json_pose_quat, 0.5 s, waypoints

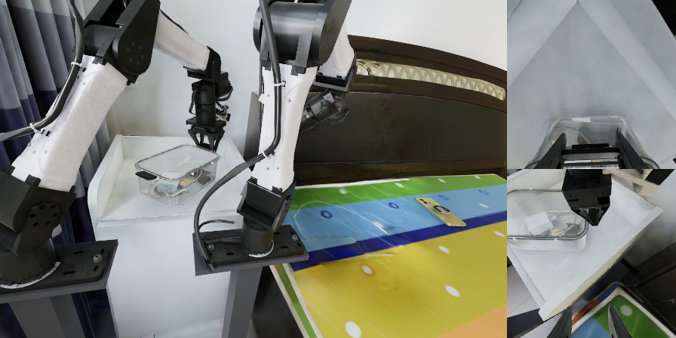R 229 -261 239, 47 56 -68, 77 -64 0, 31. L 354 -119 158, 6 -10 -99, -67 -75 4, 45. Camera -320 -37 440, 84 -30 -45, -27 -95 14
{"right": {"position": [0.229, -0.261, 0.239], "rotation": [0.169, -0.831, -0.388, -0.360], "gripper": 0.031}, "left": {"position": [0.354, -0.119, 0.158], "rotation": [0.037, 0.933, -0.355, 0.048], "gripper": 0.045}}

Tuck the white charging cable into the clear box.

{"right": {"gripper": 0.032}, "left": {"position": [0.355, -0.120, 0.161], "rotation": [0.035, 0.932, -0.357, 0.049], "gripper": 0.066}}
